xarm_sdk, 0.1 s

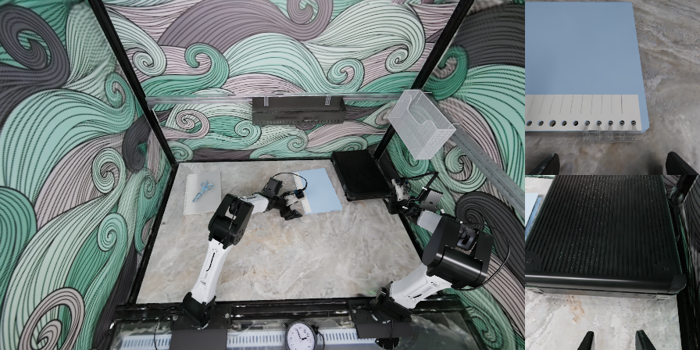R 407 -464 109, 80 10 -59, 13 -99 0, 27. L 422 -79 19, 9 -83 -55, -99 -11 2, 75. Camera -103 95 889, 64 -1 -76, -2 -100 -1
right.set_servo_cartesian([407.2, -463.9, 109.4, 179.8, -53.9, 7.5])
right.set_gripper_position(249)
left.set_servo_cartesian([421.8, -78.5, 18.7, 178.4, -56.3, -82.1])
left.set_gripper_position(682)

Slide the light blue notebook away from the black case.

right.set_servo_cartesian([407.2, -463.8, 109.3, 179.9, -53.9, 7.5])
right.set_gripper_position(255)
left.set_servo_cartesian([424.2, -86.9, 15.1, 178.3, -56.1, -81.8])
left.set_gripper_position(681)
